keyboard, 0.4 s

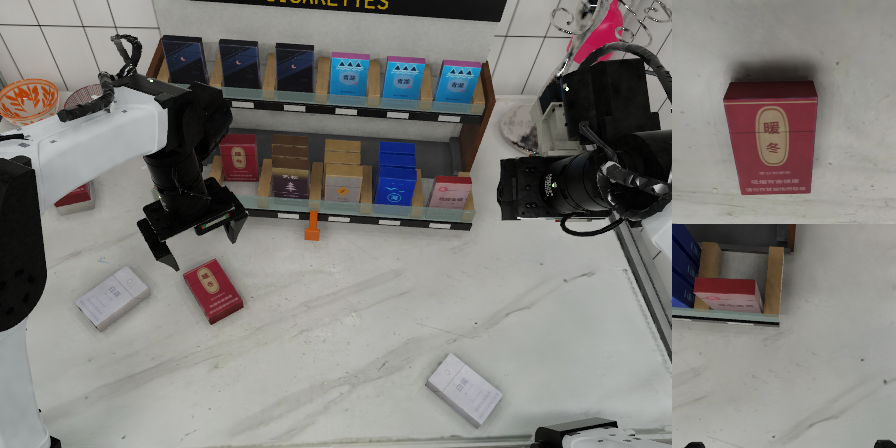R 264 500 425, -1 82 57, 100 -1 4, 70. L -156 644 426, 9 99 -10, 83 -2 55, 83. Camera 742, 4 80 59, 100 -5 0

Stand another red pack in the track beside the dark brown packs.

R> d45 f5 s9 k1 e5 L> d1 w1
